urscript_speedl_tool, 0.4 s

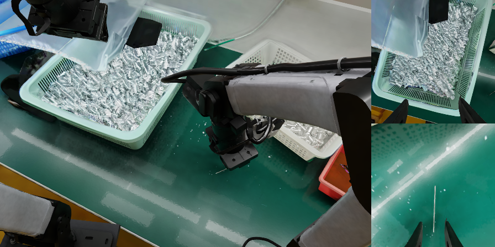R 101 571 309, 19 98 8, 43 -1 -90, 26. L -180 337 436, 9 89 45, 98 -1 -19, 62. Camera 611, 0 82 58, 100 0 0

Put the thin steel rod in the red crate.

speedl(in_tool([-0.013, 0.009, 0.039, 0.00, 0.00, 0.00]), a=5) # right
rq_move(184) # right
speedl(in_tool([0.000, 0.000, 0.000, 0.00, 0.00, 0.00]), a=5) # left
rq_move(83) # left
